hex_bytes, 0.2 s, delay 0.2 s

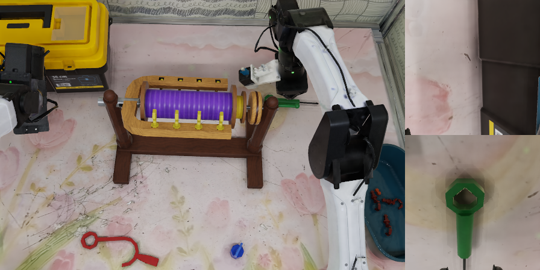R 243 782 500, 21 98 6, 1 -6 100, 30. L -346 752 440, -32 81 50, -4 -54 84, 87. Camera 843, 4 90 43, 100 -4 0

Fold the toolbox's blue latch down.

800800800800800800A7A8707CD697810802807000
